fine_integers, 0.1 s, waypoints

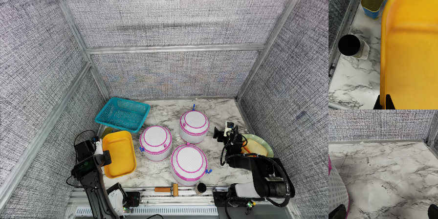R 381 -322 118, 96 -6 -27, -6 -100 1, 91. L 173 392 174, 50 15 -85, 31 -95 1, 3. Camera -104 47 903, 64 2 -77, 0 -100 -2
38087,-32244,11837,24684,-707,18719,9080,17337,39157,17418,-29201,-4683,-8222,252

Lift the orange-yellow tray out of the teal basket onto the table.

38088,-32244,11839,24684,-708,18721,9080,21142,39770,13592,-30019,-3295,-8711,0
